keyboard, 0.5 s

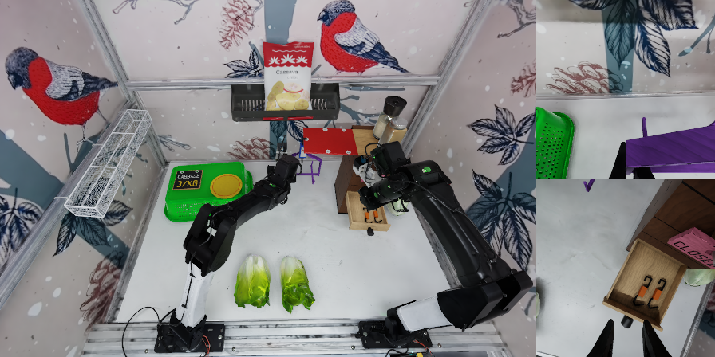R 298 617 451, -4 90 43, 92 -14 37, 27. L 46 686 665, 5 38 92, 100 -3 -4, 5. Camera 884, -1 75 66, 100 1 0

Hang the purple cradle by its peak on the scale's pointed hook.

R> x1 L> f1 x5
